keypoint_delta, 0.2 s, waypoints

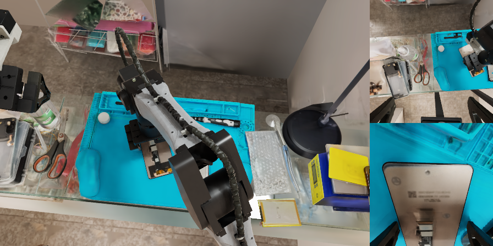R -77 734 335, 1 100 -1, 96 -1 27, 86. L -289 446 301, 7 89 44, 99 1 -16, 93. Camera 753, 0 88 47, 100 0 0

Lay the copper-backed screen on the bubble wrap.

R498506499525499507473501492
